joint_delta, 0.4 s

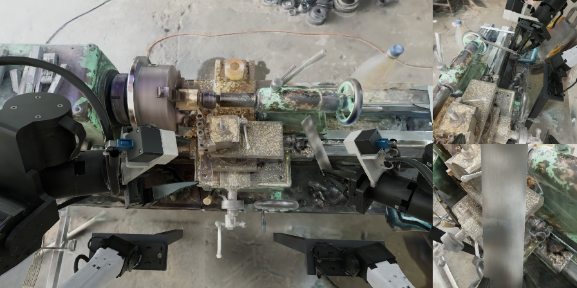R joints 15 52 63 -57 -31 -13, 206 -165 1207, 45 65 -61, 71 -68 -20, 24. L joints -20 67 96 -69 51 32, 182 105 1347, 19 -90 -40, -98 -22 1, 59. Camera 102 52 1722, 28 2 -96, 2 -100 -2

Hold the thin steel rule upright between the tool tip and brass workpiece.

R634605417830271464476 L500500500500500500499
